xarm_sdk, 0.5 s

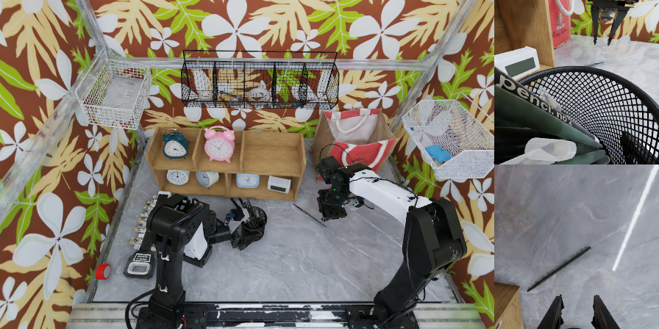R 307 -181 76, 4 6 -100, -99 -14 -5, 30. L 282 66 47, 34 -92 -19, -94 -35 1, 83. Camera -124 97 872, 64 -1 -77, 0 -100 1
right.set_servo_cartesian([307.3, -181.1, 75.8, -177.3, 2.9, -81.8])
right.set_gripper_position(271)
left.set_servo_cartesian([281.8, 65.8, 46.5, 176.2, -79.0, -65.8])
left.set_gripper_position(754)

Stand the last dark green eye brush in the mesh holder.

right.set_servo_cartesian([318.1, -181.1, 57.0, -180.3, 4.0, -95.6])
right.set_gripper_position(272)
left.set_servo_cartesian([281.8, 65.7, 46.5, 176.1, -78.9, -65.7])
left.set_gripper_position(703)
